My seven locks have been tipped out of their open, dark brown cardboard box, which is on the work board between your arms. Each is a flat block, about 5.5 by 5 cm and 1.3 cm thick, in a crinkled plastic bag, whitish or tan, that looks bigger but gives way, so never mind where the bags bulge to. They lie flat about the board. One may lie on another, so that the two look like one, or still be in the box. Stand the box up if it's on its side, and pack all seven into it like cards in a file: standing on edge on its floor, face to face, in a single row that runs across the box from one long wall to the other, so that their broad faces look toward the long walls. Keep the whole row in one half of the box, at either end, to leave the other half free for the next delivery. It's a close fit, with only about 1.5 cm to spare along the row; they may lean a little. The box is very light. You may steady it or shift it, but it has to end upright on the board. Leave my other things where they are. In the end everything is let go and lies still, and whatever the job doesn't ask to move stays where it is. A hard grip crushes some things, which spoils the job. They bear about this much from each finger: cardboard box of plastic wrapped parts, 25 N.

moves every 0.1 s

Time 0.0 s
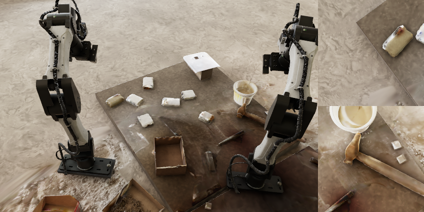C544 R608653453507587549599500487094 L425655475505587549600500490094

R490503494500495500460
R479505488499489500460
R462512478498479499460
R447513470499471499479
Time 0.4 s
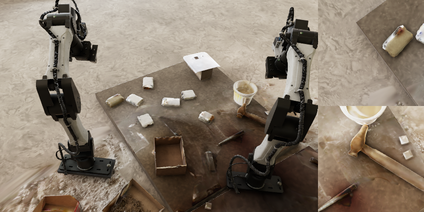C544 R602657450503588547600498498039 L425655475505587549600500490094

R437519465497465500489
R434522464495463501500
R433527465493462500500
R433530464491462500500
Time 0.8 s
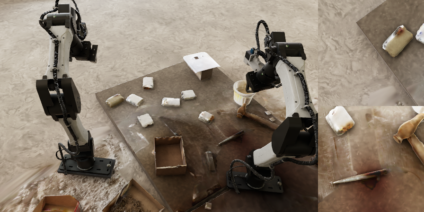C544 R581665440486590540593498537033 L425655475505587549600500490094

R435528462492463499500
R438526461494464498500
R440524462495465497500
R443523465497468497500
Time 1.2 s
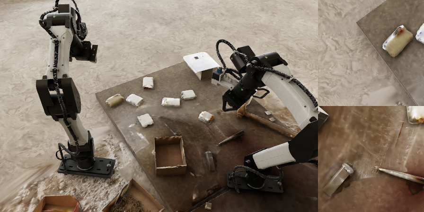C544 R558674426474594522566501575033 L425655475505587549600500490094

R443522470498470497500
R443524473499471496500
R441525475499471495500
R440526475500471495500
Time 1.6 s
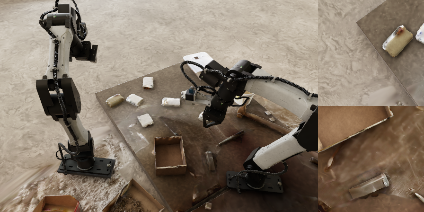C544 R539682415473596507532502595033 L425655475505587549600500490094

R441524476501472496500
R443523476501471497500
R452517482502475498500
R458510487503479500500
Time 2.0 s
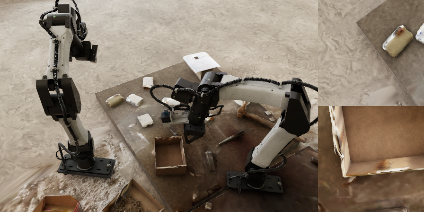C544 R523692406480598498503503600033 L425655475505587549600500490094

R471499495503487503500
R482494499503492504500
R492493502502496503500
R494493501502497502500
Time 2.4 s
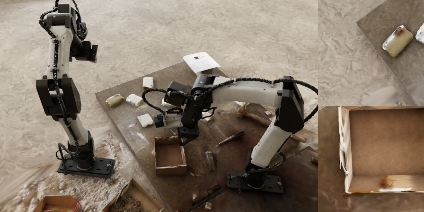C544 R518693405479598497496502600033 L425655475505587549600500490094

R495493501501498502500
R495493501
R496495501
R499498500
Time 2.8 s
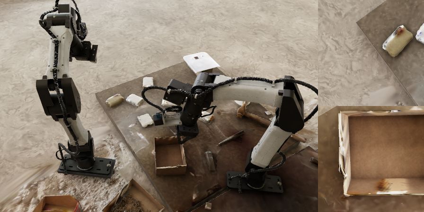C544 R517691405477597498494501600033 L425655475505587549600500490094

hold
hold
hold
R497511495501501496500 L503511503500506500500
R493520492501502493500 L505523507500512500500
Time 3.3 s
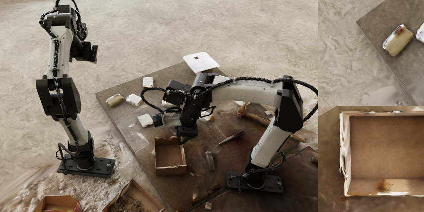C544 R516692404479598498492501600033 L425657475505588547599500489094

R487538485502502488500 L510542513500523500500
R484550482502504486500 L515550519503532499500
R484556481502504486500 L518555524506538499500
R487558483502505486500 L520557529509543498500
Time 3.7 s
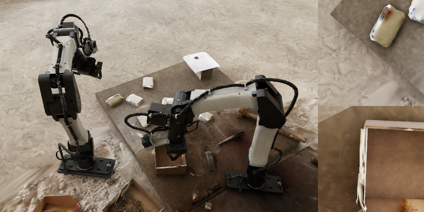C544 R510707396494600498488501599033 L429677478518591538593497463094

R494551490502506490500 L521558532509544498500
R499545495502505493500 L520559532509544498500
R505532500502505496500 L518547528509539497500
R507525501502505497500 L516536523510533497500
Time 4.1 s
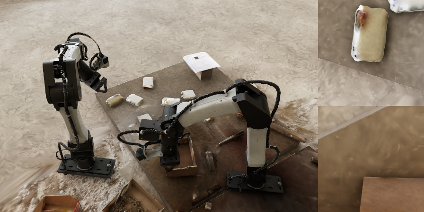C544 R507717394498600499489501599033 L433697485533590529573495431094

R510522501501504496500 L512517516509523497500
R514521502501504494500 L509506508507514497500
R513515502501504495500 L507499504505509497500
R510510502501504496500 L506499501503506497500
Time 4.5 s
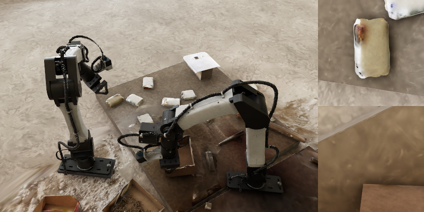C544 R508720394500600499490501599033 L434700488536588530563500423094

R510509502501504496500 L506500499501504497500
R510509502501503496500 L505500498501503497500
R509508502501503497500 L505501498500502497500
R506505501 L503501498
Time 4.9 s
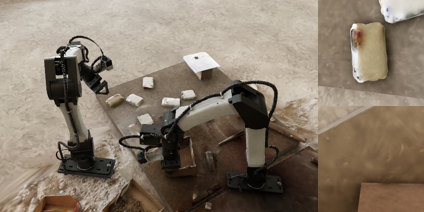C544 R509722394502600500492500600033 L436700488539587530561500421094

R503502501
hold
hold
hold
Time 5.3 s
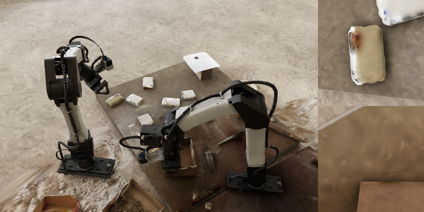C544 R510722394502600500493500600033 L436700488540587530561499420094

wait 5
R506500499
R512500498
R517499497
R515494497
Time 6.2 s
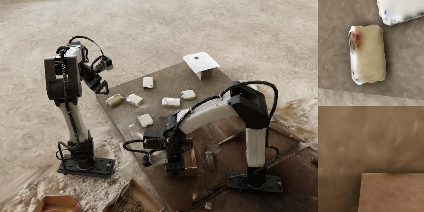C544 R515726394507600500493500600033 L436700488540587530561499421094

R510488497500500504500
R507487497500500505500
R505489498500500504500
R506491497500500503500
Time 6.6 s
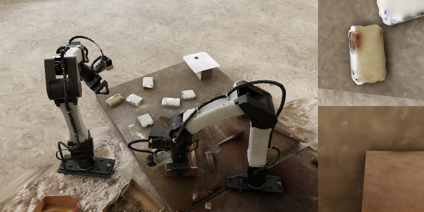C544 R518725393505600500493500600033 L436700488540587530561499421094

R506491497500500503500
R507491497500500503500
R507490497500500504500
R503490497500500504500
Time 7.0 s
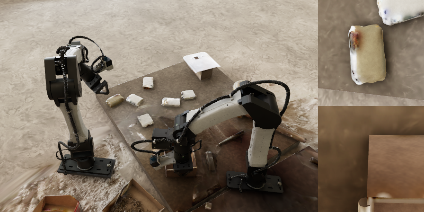C544 R521725393505600500493500600033 L436700488540587530561499421094

R500490498500500503500
R498491498500500503500
R498491498500500503500
R498491498
R498491498
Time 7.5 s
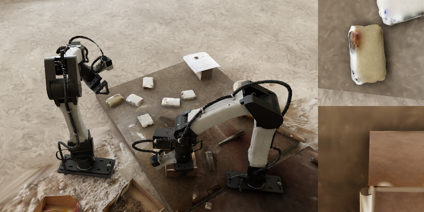C544 R521724393504600500494500600033 L436700488540587530561499421094

R498492498
R499494499
R500497499
hold
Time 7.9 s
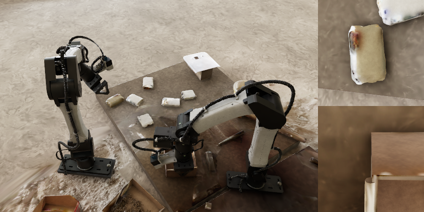C544 R520723393502600501493500600033 L436700488540587530561499421094

hold
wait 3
R501499499499500500472 L502502505504501497500
R500499499499500500472 L504503510508501494500
R500499500499500500488 L507507514513501489500
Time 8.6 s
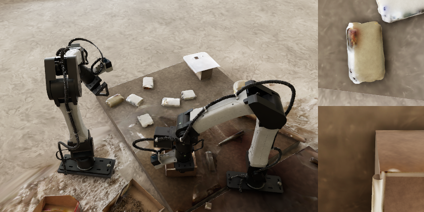C544 R521723392502600500493500600002 L436703488542586530561498421094

L510507520518502485500
L511507522521502482500
L512505525524502480500
L512504526525502480500
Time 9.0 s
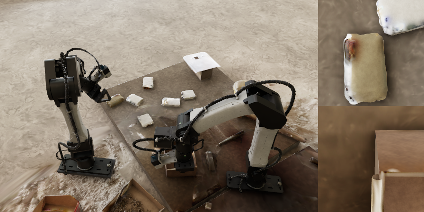C544 R521723392503600500493500600002 L437710489552577538562497422094

L513504527526502480500
R500498500500497500500 L512502527526503480500
R502496500500494500500 L511501526527503480500
R505495501500487500500 L509501524525502483500
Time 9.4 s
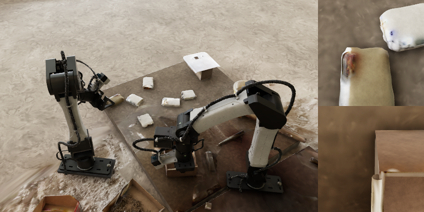C544 R521722392503600500491500600002 L440721491565558550563495423094

R508494502500482501500 L508502520523502485500
R511496502500477501500 L507502518519502489500
R515499503500474500500 L505503516516502491500
R519504504500473498500 L504501513513503494500
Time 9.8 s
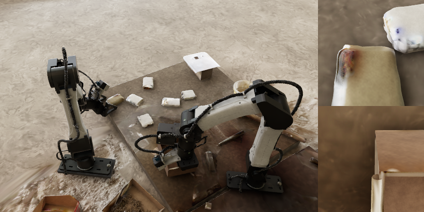C544 R522719393499600501472499596002 L442728494570545555563496423094

R521507505500472496500 L503502510511503496500
R520507506500471497500 L503504505506502498500
R519507507500471497500 L503505501502501498500
R519506507500470498500 L503505499
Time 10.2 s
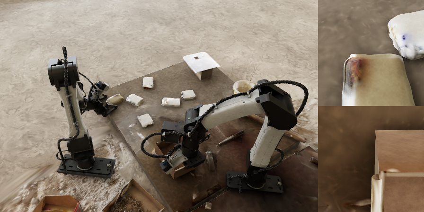C544 R526719395500600501448500585002 L442728496572540557562500421094

R518506507500470498500 L503504498
R517506508500470498500 L502504498
R516507509500470497500 L502505497
R516507509500470497500 L502504497
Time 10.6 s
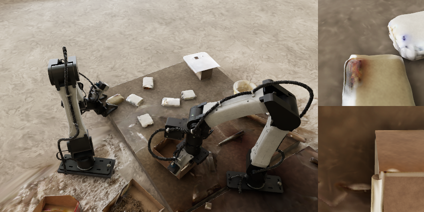C544 R529719397500600501427499569002 L442728496572539557562500421094

R516507509500470497500 L502505497
R516506510500470497500 L502505497
R514506511500470497500 L502504497
R514507511500470497500 L502504497
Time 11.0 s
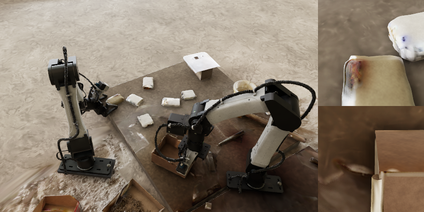C544 R531719401499600501412499548002 L442728496573538557562500421094

R513507510500471497500 L501504497
R512507507500477497500 L501504498
R511508505500480497500 L500504498
R511510505500481497500 L500504498
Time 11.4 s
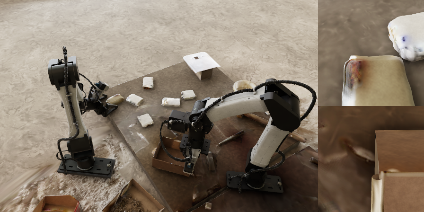C544 R532719404500600501404499528002 L442728496573538557562500421094

R511511505500484497500 L500504498
R510512505500486497500 L500504498
R507513505500488498500 L500503498
R506512504500491498500 L500503498
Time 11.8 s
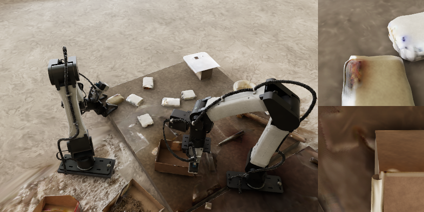C544 R534720405500600500401500516002 L442728496573538557562500421094

R505512502500494498500 L500503498
R504511501500496498500 L500504498
R504511501500497498500 L500503498
R505511501 L500503498
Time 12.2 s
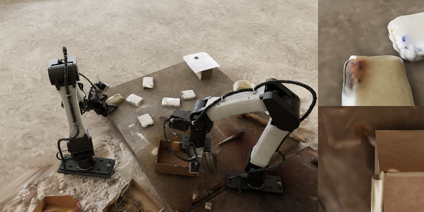C544 R534720405500600501401500513002 L442728496573538557562500421094

R505511501 L500503498
R504510501 L500503498
R502507501 L500503498
R500504501 L500503498
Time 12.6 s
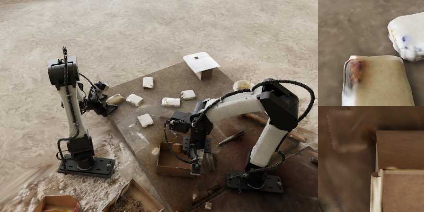C544 R535722405502600500401502512002 L442728496573538557562500421094

L500503498
L500503498
L500503498
L500503498
R500501500500501500521 L500500498498499500460
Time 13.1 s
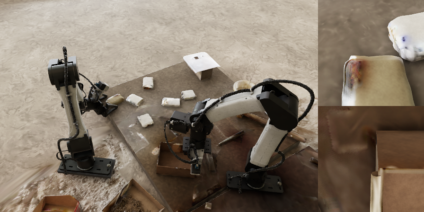C544 R534723405502600500401502512007 L442728496573538557562500421084

R500501500500501500521 L500498498498499500460
R501500500500500500511 L500497499498499500460
R502498499 L500497499498499500475
R502498499 L500498499498499500479
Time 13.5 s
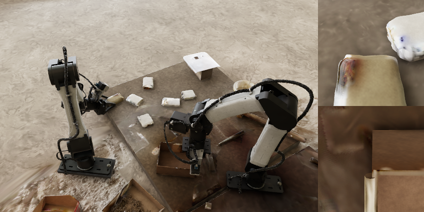C544 R534723405501600500401501512022 L443728496573538557562500421052

R502498499 L500498499498500500479
R502490499 L500497499498500500479
R502483500 L500497499
R505473505498506500500 L499479502502499502490
R506463511498511501500 L499460504506499503490
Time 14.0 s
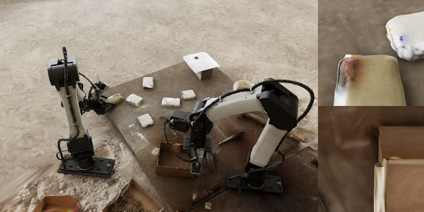C544 R535722406503600499401503513022 L442728495572539557562499422052

R511461521495522503500 L505440499508497507490
R517464525493529503500 L512421496513497509490
R523470527489537504500 L526420483512495511490
R522473526487540506500 L534430471507491511490
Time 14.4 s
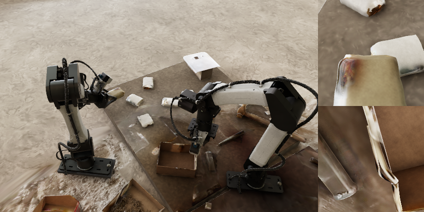C544 R542713419500600496410501545022 L448711487564548560567505426052

R520473526487541508500 L539457459494486510490
R517473527488542510500 L538474457485482510490
R514474527489542512500 L534486457478478512490
R513476527489542513500 L531490458475475515490
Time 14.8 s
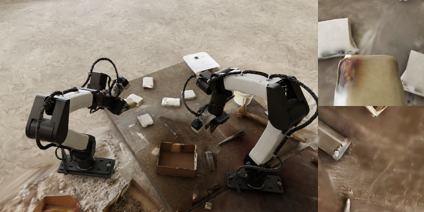C544 R551707432489599493439499579022 L464710466549572549571499430052

R512480528490542514500 L531474464480472515490
R511483530491542515500 L533458469487470513490
R510486533493543516500 L537456468489468510490
R509486536495543517500 L540461465489467507490
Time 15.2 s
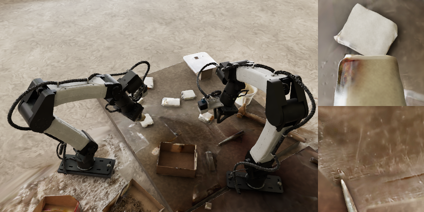C544 R559704441476597494480501598022 L476705447521592534581503442052

R508486542499544518500 L544465461487466505490
R507485547502544519500 L548468458486467503490
R506484550505543518500 L552472454484468500490
R506485551506542518500 L553477449481470499490
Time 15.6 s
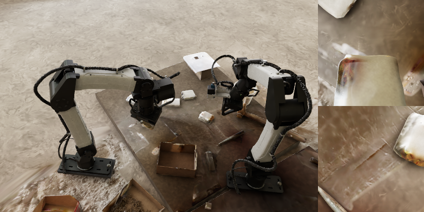C544 R566703452466594508525501597022 L489699431498598522592510463052

R503486545507536516500 L553485445477474498490
R501487539507530514500 L555492442474477497490
R496490528505519511500 L549496448475481495490
R493491518504511509500 L545497454477485493490
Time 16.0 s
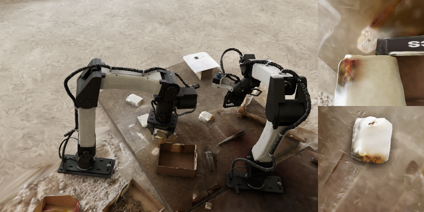C544 R569701461465591522550499587022 L501700416488599500597512481052

R491492512503506508500 L534493469484490491490
R491493509503503507500 L528490481490494490490
R491493508503502507500 L524488489494497489490
R491494507503501506500 L524488492495498489490
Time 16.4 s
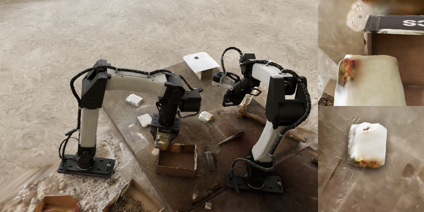C544 R569701463463590524553500585022 L502701412487599492598512487052

R493495506502501505500 L524488493496499489490
R495496504502500504500 L525488494496500488490
R497497502 L521491496497500490490
R499498501 L516496497498501492490
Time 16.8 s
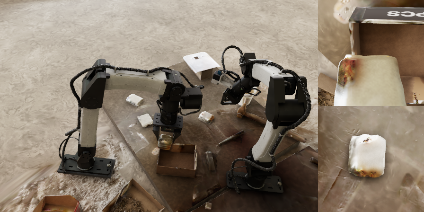C544 R567699464459588525553500585022 L505698410492599488599507488052

L513498499500501494490
L510499500500501495490
L507499501501501497490
L504499501
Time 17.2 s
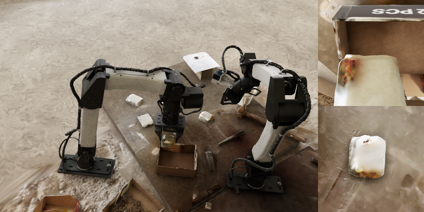C544 R567699464459588525554500584022 L508698410496599488599503488052

hold
hold
hold
hold
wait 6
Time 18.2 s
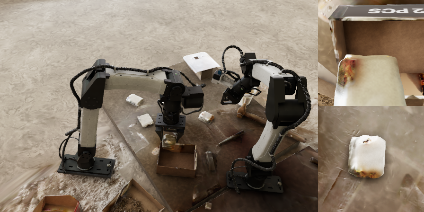C544 R567699464459588526554500584022 L509698410497599488599502487052

R498501503502500502540 L499503496497500501490
R495503506505500505540 L499505492494500501490
R492507509508500509536 L500510483488500502490
R489508511511500512518 L500513475482500502490
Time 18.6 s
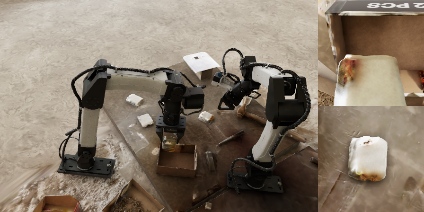C544 R567703464456586527554501584074 L509699408496599484599502487052

R487507514514500515509 L499519472480499502490
R486505516517501517500 L497523471480500503490
R485504518518501518500 L495528476484500502490
R485503519519501519500 L495532480487500501490
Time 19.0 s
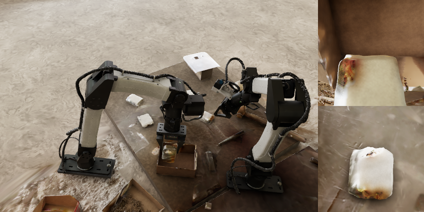C544 R564711464445576534555501584079 L508706402493595469599503488052

R485500520520501519500 L495534484491500500490
R485500520520501519500 L497534487493500499490
R485502520519500519500 L499530489495500499490
R486504520518500519500 L499526490496500499490
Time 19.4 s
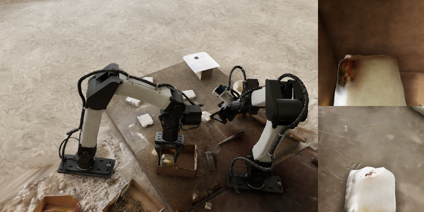C544 R561716466435561545556499583079 L507715399493594466599503487052

R488507517517500518500 L500519492496500499490
R489507515516500517500 L498515493496499499490
R490506513514500514500 L497510494496499500490
R492505512512500511500 L495507494497499501490
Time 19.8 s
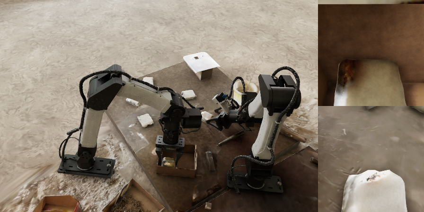C544 R558724467428549550558502582079 L508718398494594465599501487052

R494498511511499508500 L495507494497499501490
R495499509509499506500 L495507494497499501490
R496500507506499504500 L495507494497499501490
R497505503503499503500 L495507494497499501490
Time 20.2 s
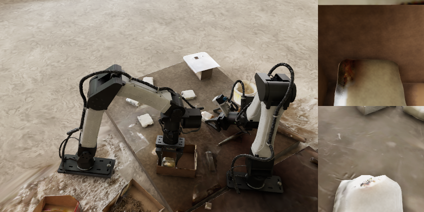C544 R557726469426543552558499582079 L508718398494594465599501487052

R497505501502499503500 L495507494497499501490
R497505500 L495507494497499501490
R497506500 L495507494497499501490
R497506500500500502500 L495507494497499501490
